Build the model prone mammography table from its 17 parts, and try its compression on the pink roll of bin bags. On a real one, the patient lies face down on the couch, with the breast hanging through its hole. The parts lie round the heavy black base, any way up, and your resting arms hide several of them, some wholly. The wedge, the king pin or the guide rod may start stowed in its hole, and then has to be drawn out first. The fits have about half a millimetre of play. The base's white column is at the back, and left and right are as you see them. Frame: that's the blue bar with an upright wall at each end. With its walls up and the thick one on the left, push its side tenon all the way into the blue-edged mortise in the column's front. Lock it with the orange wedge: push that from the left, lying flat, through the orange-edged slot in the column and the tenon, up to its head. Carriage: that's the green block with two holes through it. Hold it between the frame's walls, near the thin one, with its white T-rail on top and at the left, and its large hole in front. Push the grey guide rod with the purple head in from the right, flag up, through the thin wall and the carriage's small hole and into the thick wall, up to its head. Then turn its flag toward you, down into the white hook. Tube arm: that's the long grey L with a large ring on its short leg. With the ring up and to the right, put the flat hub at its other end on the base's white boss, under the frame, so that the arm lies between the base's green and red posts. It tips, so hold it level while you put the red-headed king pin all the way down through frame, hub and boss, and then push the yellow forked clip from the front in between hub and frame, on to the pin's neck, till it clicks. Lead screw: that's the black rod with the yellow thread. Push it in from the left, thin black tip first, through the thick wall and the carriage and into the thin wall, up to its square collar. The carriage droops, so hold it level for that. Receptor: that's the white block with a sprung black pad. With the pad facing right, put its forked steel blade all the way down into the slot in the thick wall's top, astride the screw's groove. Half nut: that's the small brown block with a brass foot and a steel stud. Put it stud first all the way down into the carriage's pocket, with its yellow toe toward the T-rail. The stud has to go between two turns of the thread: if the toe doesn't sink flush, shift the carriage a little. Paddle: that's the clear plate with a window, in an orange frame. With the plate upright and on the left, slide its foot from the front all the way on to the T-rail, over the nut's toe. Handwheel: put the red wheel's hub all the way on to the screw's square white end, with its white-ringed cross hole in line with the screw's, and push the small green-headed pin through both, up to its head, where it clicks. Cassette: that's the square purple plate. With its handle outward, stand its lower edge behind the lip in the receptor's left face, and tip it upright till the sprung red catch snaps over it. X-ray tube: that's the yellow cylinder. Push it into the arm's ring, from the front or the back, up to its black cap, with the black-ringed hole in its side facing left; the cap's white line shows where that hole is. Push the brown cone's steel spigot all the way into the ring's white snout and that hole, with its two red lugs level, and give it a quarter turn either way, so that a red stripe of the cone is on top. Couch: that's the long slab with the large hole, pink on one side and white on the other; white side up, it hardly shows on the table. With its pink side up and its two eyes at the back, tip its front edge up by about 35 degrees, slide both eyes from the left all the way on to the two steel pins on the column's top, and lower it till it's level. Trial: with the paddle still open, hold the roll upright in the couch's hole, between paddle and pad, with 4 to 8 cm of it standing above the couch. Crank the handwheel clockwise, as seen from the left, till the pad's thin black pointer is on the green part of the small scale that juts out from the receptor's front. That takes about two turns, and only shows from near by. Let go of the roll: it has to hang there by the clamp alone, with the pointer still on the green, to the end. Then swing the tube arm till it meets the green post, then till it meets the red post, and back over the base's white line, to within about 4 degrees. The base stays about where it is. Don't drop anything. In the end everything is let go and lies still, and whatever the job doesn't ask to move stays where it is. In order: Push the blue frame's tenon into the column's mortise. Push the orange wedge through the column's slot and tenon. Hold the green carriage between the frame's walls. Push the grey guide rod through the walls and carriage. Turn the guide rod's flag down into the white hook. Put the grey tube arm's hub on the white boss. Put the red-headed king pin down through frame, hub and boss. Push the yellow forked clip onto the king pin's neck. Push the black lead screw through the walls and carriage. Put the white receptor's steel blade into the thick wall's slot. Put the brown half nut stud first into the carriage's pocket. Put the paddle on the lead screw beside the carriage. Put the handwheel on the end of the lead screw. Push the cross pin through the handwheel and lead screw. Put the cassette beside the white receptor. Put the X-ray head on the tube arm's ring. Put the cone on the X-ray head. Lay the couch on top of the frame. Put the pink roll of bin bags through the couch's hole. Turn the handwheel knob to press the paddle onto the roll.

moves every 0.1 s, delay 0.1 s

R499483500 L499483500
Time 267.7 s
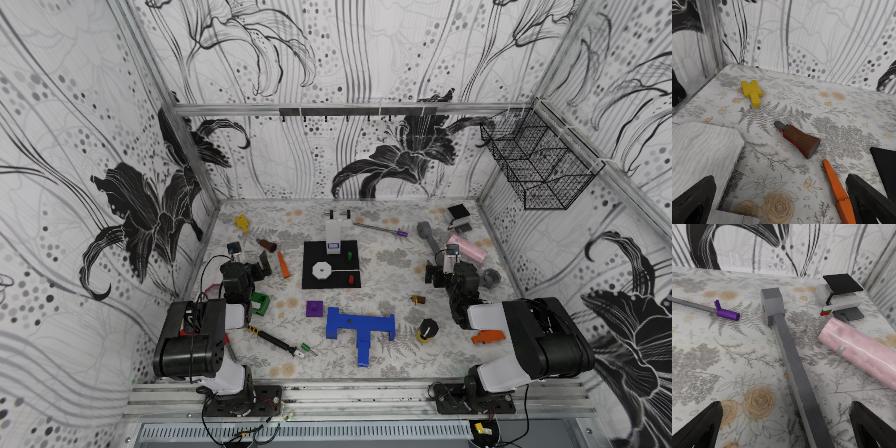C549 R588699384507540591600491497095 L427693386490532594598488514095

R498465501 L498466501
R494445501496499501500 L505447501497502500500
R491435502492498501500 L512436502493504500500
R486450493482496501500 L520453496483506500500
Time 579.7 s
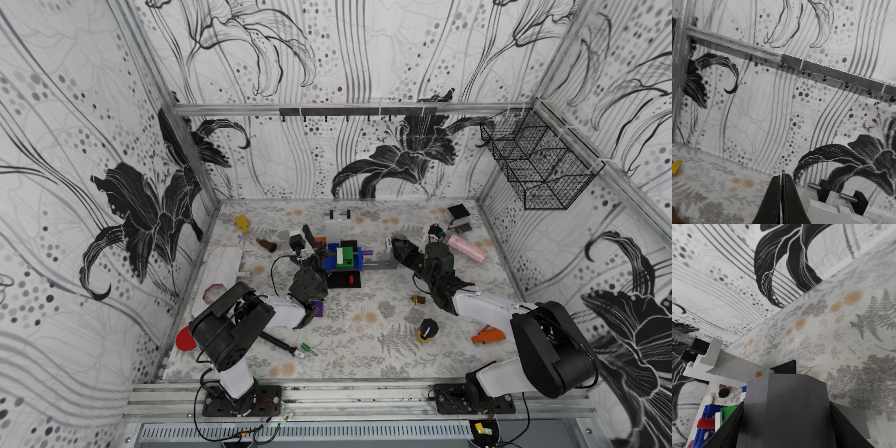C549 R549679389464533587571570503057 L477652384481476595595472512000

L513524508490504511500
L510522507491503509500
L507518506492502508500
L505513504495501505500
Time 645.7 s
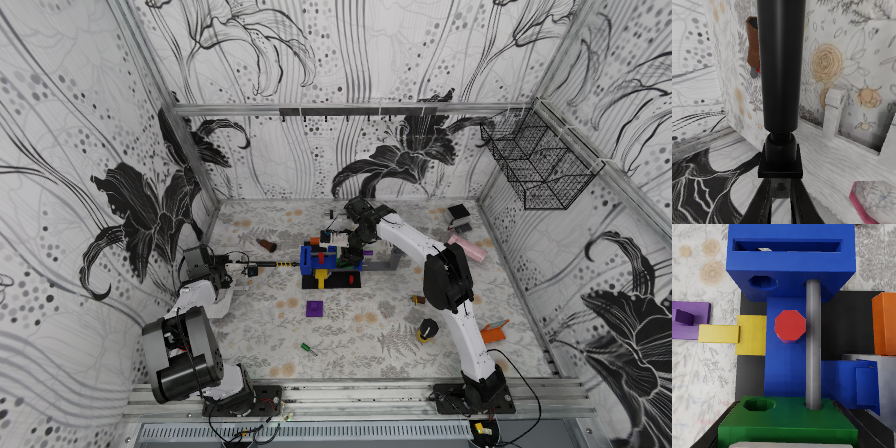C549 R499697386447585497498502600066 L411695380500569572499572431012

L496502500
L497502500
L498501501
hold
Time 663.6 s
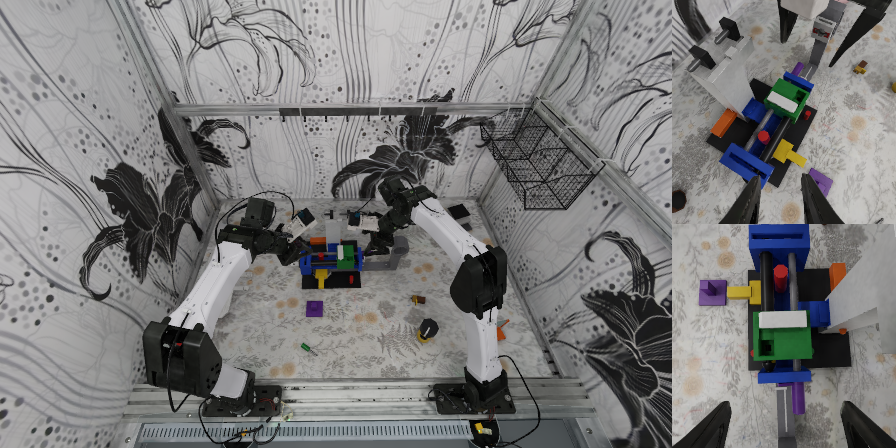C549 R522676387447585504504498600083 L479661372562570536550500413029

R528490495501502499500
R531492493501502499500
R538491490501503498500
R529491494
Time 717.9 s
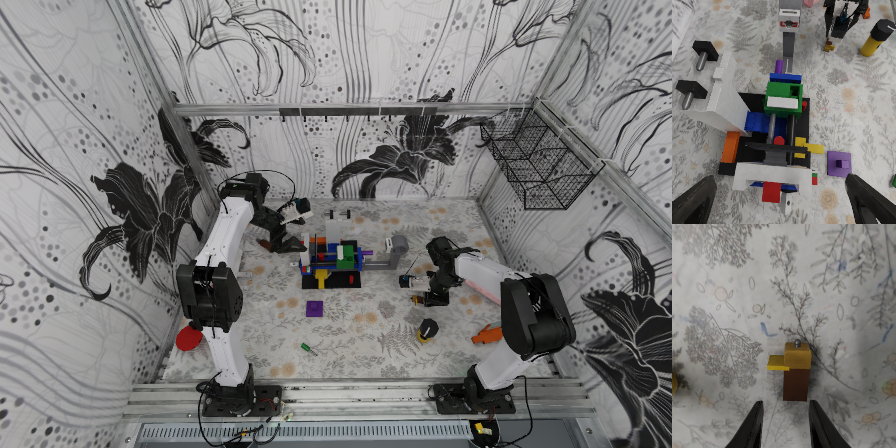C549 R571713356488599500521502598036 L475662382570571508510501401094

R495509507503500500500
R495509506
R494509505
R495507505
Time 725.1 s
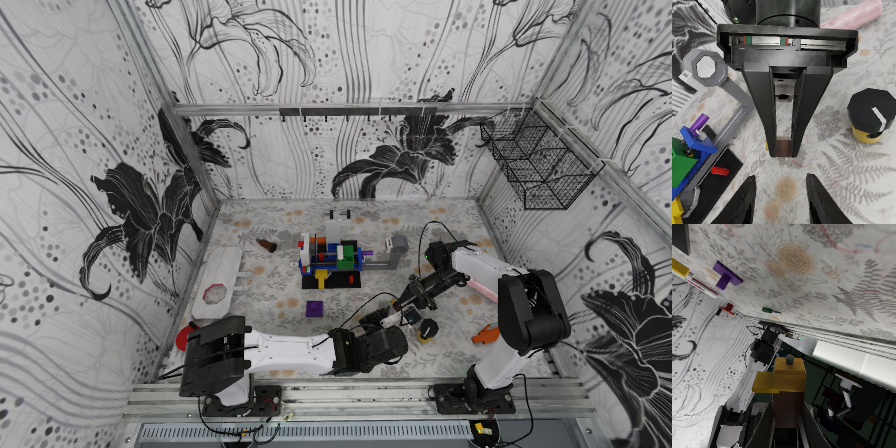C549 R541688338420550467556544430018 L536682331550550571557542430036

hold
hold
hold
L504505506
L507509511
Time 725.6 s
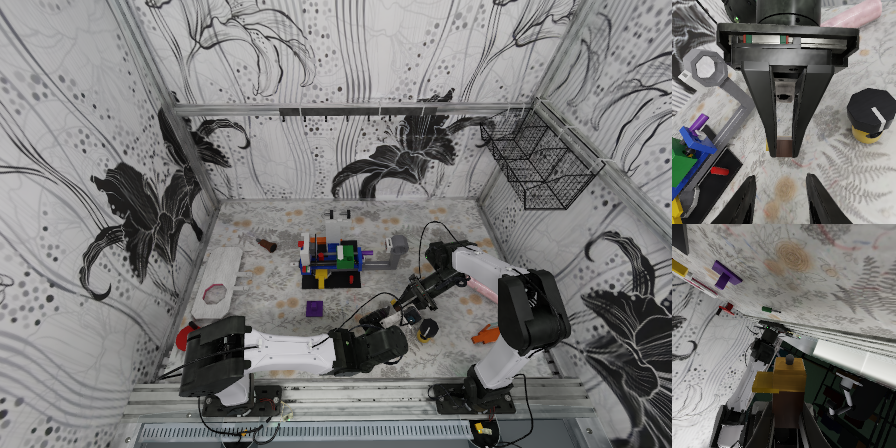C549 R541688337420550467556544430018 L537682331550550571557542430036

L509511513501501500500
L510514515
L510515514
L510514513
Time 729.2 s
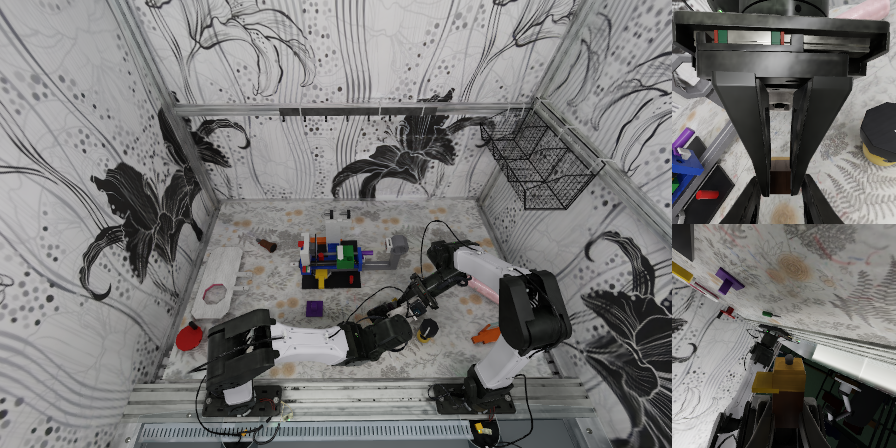C549 R541688338420550468556545431017 L542688338551550570556543429034

R503501502 L501497496
R506504505502502498490 L502494495
R505504505502501498490 L502494495
R505504504 L497490490
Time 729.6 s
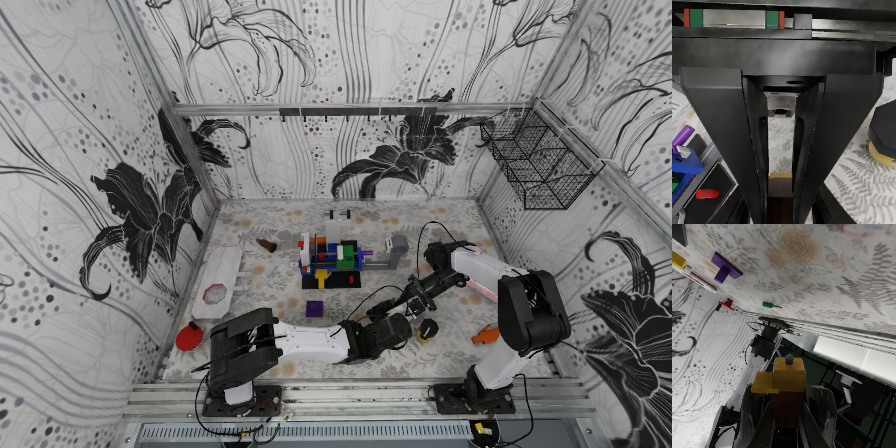C549 R540686336419548466556545430017 L542689339550550571557543430039

R504505504 L494487486
R503505503 L491485484
R502504502 L490488489
R501503502 L488492492
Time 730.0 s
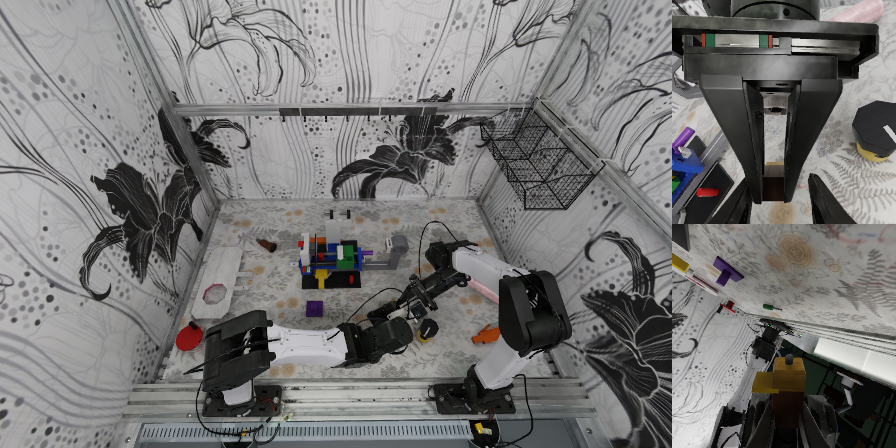C549 R541687337419549467556544430017 L542686336552550569555542428039

R501502502 L486497494
R500502501 L485498494
L485497494
L485496494
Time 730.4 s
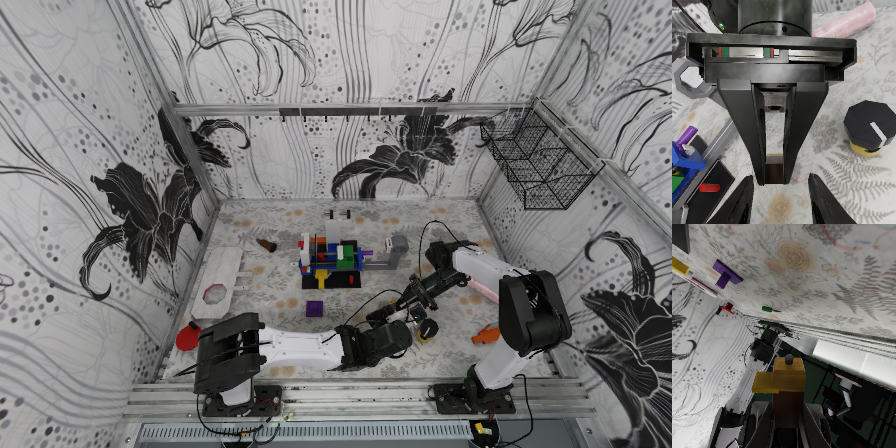C549 R541687337420550467556545431017 L541684333553550569555542428039

L485496494
L486497496
L488499498
L489501500
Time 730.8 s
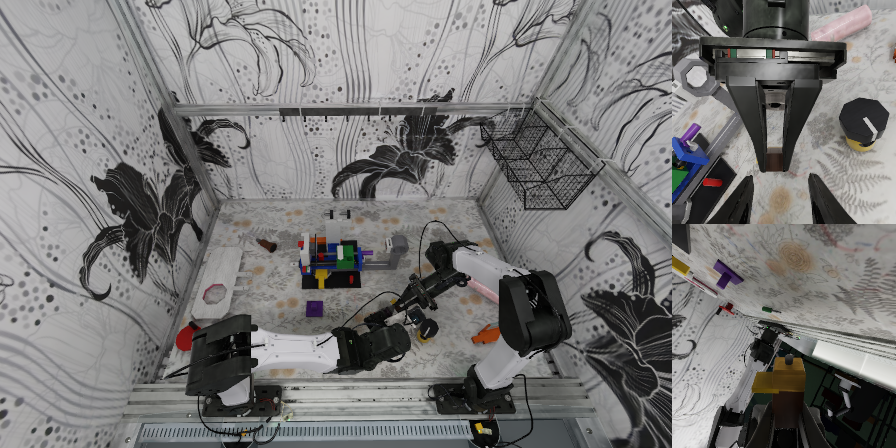C549 R541687338420550467557545431017 L540682331553550569555541428039

L490502501
L491501500
L491501500
L493500500
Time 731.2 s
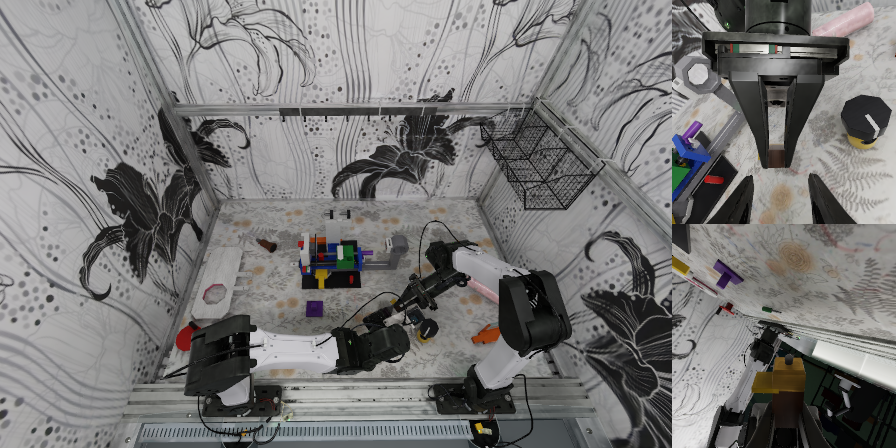C549 R541687338420550467557545431017 L539682331552550569556542428039

L495499501
L498499501
hold
hold
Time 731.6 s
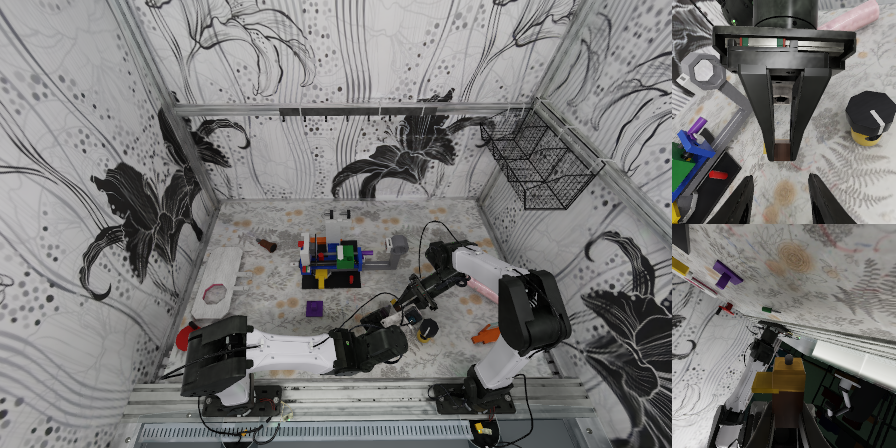C549 R541687338420550467557545431017 L537682331551549571557542429039

hold
R497504501508499500490
R495509502516497499490
R495511503523497499490
R493509503526497498490
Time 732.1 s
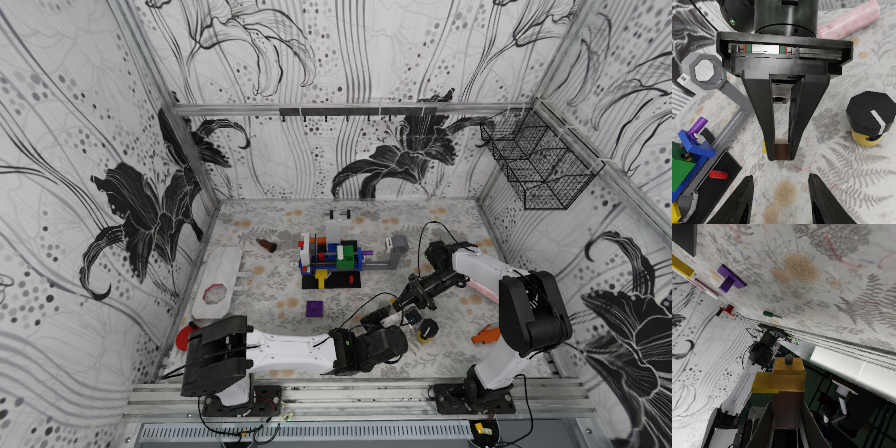C549 R540689338420552470557550435017 L537682331551549571557543429039

R493506508528498499490
R492505513529499500490
R492503515529500500490
R491500517530500501490
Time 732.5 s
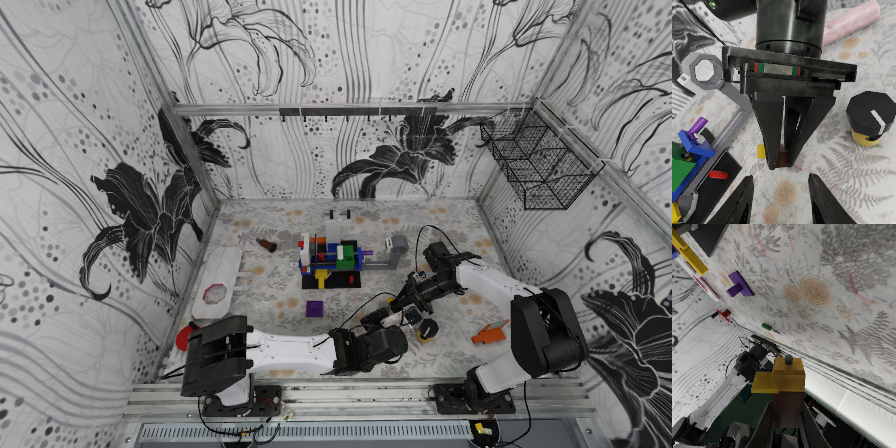C549 R539691339421558480559563450017 L537682331551549571557543429039

R490496518530501502490
R490494520531501503490
R490492522531501503490
R490490523531501504490
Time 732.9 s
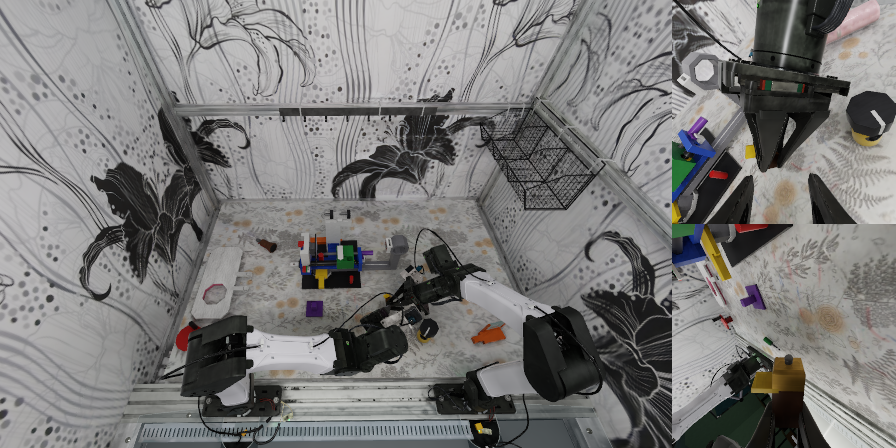C549 R536691342421561496559575471017 L537682331551549571557543429039

R491488524532502504490
R491487524533502504490
R492485525533502504490
R492483526534501504490
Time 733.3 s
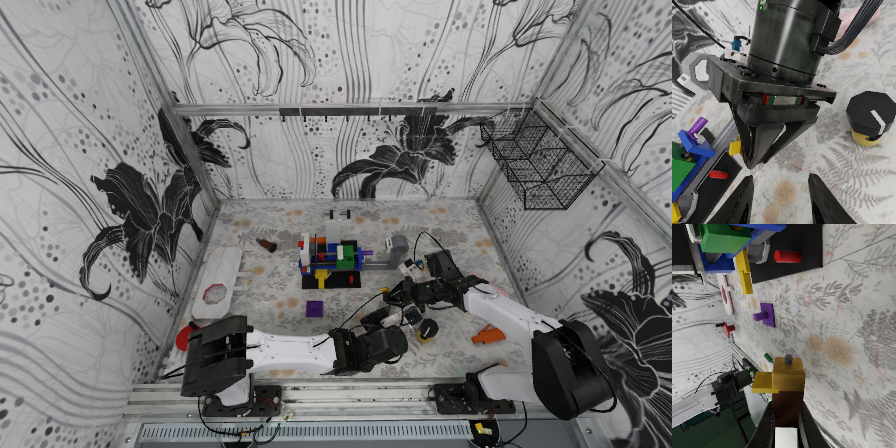C549 R535691347420559511558581491017 L537682331551549571557543429039

R494483526533501504490 L495494512497498496500
R495483524533500503490 L489487524494496493500
R496484521529500503490 L488484527493496492500
R497484520529500502490 L485479530492495489500
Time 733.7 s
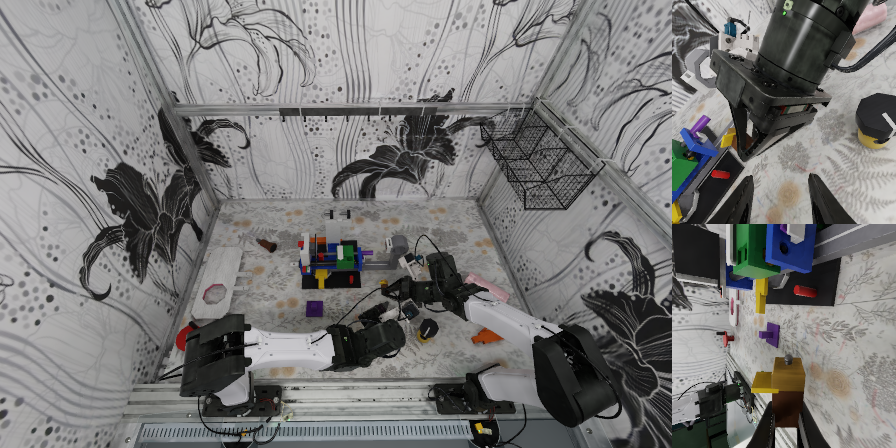C549 R534690352419553525557582509017 L535681335550550571560540430039

R498484520528500501490 L486479527491497488500
R499485520528500500490 L486478528491497488500
R500485520529500500490 L485477529489497487500
R501487520530501499490 L487475528487497487500
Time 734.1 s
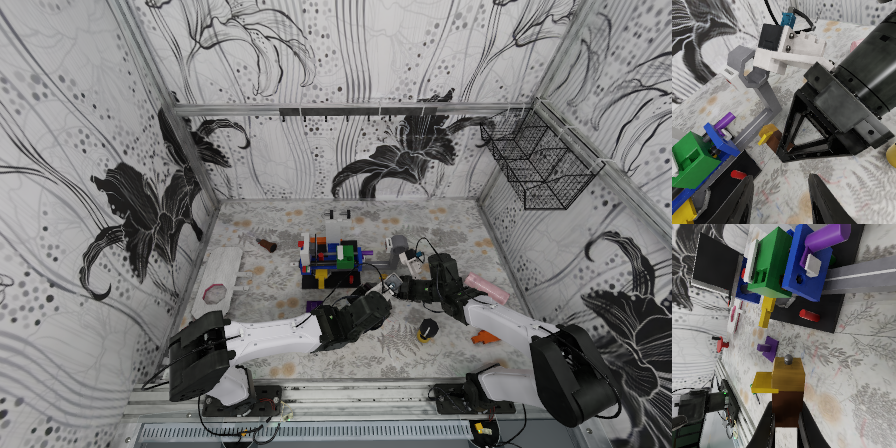C549 R534689356419548534557578526017 L529675346549550571569528433039

R501489518527501499490 L493476523487499488500
R503487519529502499490 L499474521485499488500
R503486520531502498490 L501477518481500488500
R503486516526502499490 L504482516478500490495
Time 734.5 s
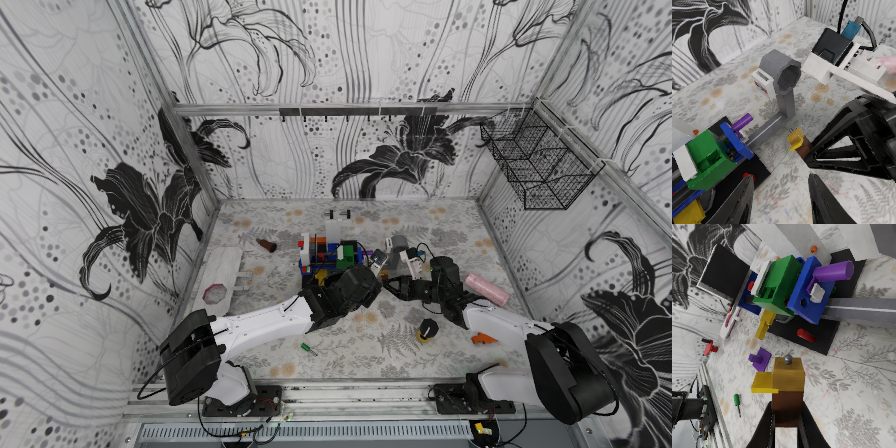C549 R535689359420543543559569541017 L524669356551553568575512435039

R502485514519502500490 L506491514475501492495
R501484510514502501490 L509505507472502496500
R501486508511502502490 L509512503470502498500
R501488506509502502490 L507512499470501499500
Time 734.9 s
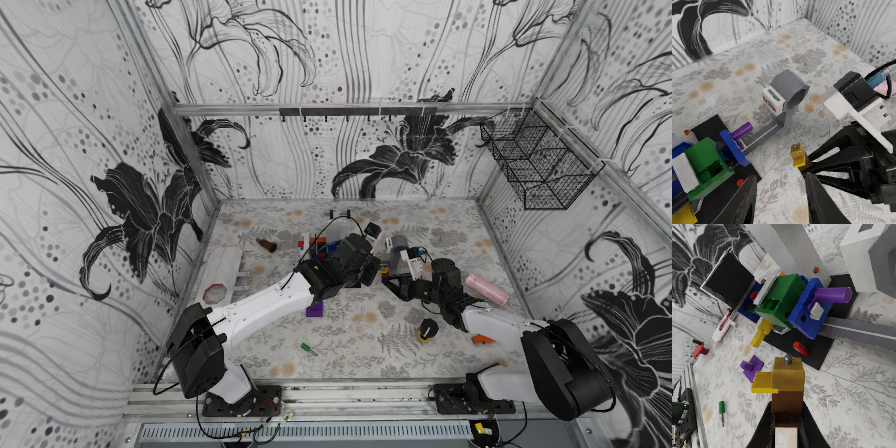C549 R535688362421539548561563549017 L525663363554561558577492437035

R501489505508502502490 L506510498470500498500
R500491504506501501490 L505509497471498498500
R500492503505501501490 L504510497470497498500
R500493502504500501490 L505513496470497499500
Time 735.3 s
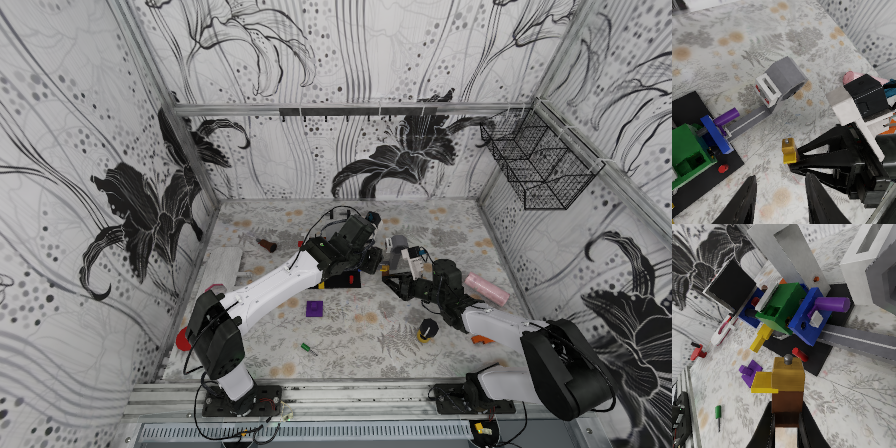C549 R535687363422536550561561551017 L527663365554572543578475443035

R500495501 L505514496470497499500
R500497500 L506518496477498499500
R499498499 L507519495484499499500
L507518495489500499500
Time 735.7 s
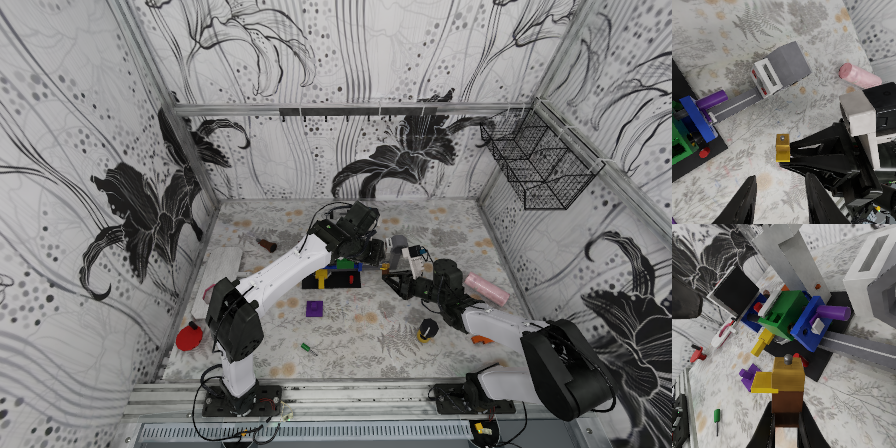C549 R535686363421534551561559553017 L528666366554580527580462454035

L509513498493500499500
L509513499495501499500
L510513500496501499500
L511513501496501499500
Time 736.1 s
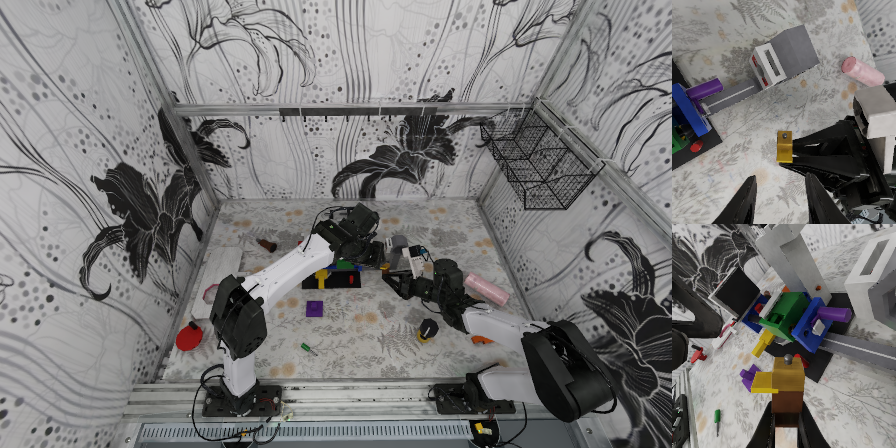C549 R535685363421534552560559553017 L529669365553581524581460457035

L511513502496501499500
L510511502497501499500
L509507501498502499500
L508503501
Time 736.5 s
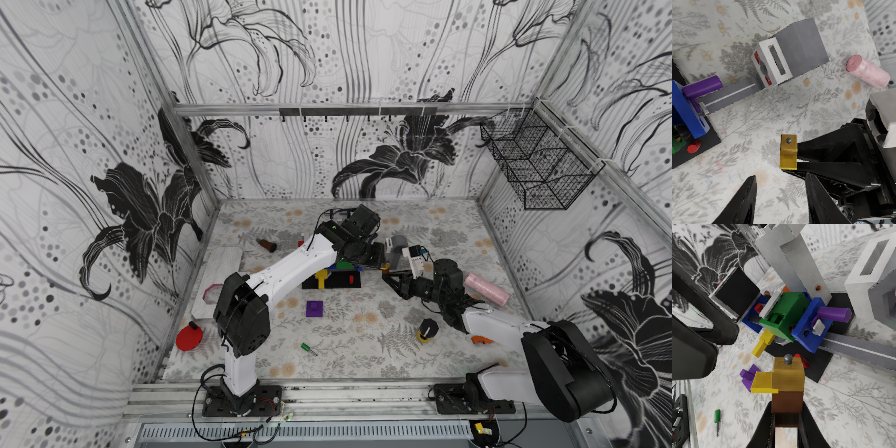C549 R535685363421534552560559553017 L530671365552582522581460459035

L508503501
L508502501
L508503501
L507501501
L505499500
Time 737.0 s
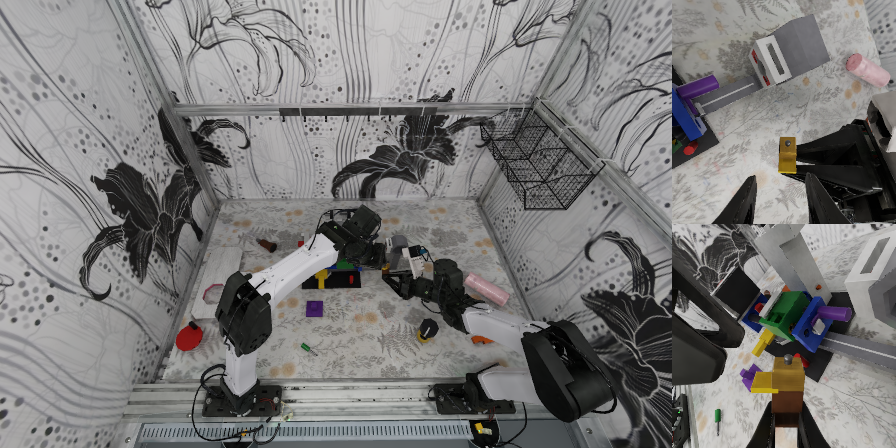C549 R535685363421534551560559553017 L530672365552582521581459458035

L503497500
L501497500
hold
hold
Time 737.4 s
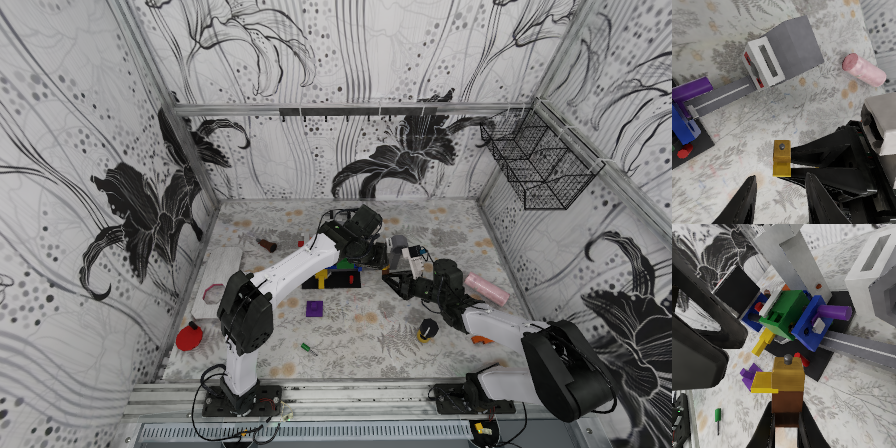C549 R535685363421534551560560553017 L532672365554582520580458458035

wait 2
L505507502
L509513503500500499500
L510517504
L509519504
L507520502
